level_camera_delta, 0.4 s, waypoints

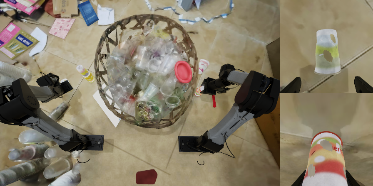R 418 870 253, -23 97 4, -19 0 -98, 50. L -525 866 261, -25 88 41, 85 0 52, 84. Camera 964, -1 97 25, 100 1 0

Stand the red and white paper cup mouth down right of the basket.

R495506501500500492499 L500500500500499500499
